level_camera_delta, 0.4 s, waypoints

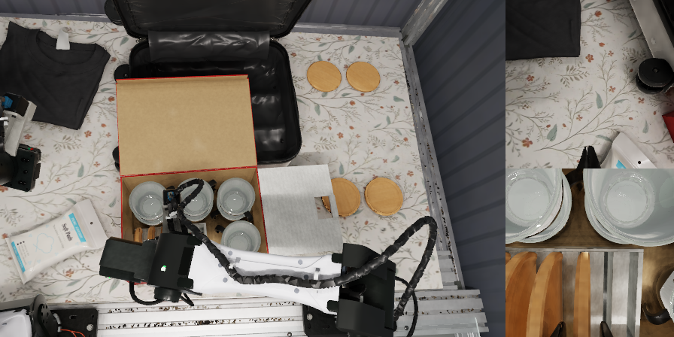R -49 775 133, -3 94 35, 99 -2 13, 24. L -311 704 278, 13 83 55, 98 -1 -22, 0. Camera 886, 11 93 36, 99 -12 0

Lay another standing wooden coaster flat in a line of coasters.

R499500500500500500476 L500500500500500500500
